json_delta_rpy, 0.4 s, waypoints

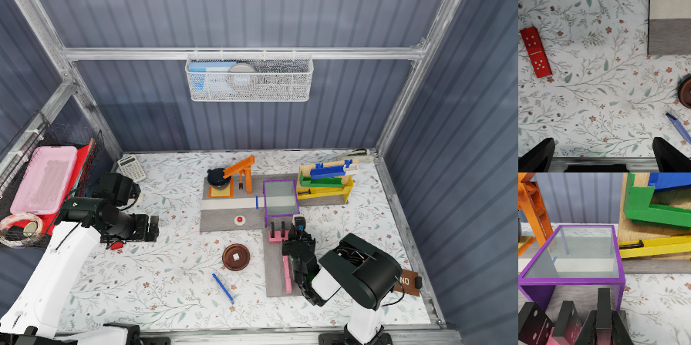R 335 -163 83, 97 1 -25, 2 -100 1, 10. L 253 284 218, 29 1 -96, 0 -100 -1, 88. Camera -113 -45 925, 63 0 -78, -2 -100 -1

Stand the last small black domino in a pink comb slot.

{"right": {"position": {"x": -0.3, "y": 0.5, "z": -1.7}, "rotation": {"roll": -0.1, "pitch": 1.1, "yaw": -0.1}, "grip": 0.04}, "left": {"position": {"x": 0.1, "y": -0.2, "z": -0.1}, "rotation": {"roll": -0.1, "pitch": 0.1, "yaw": 0.1}}}
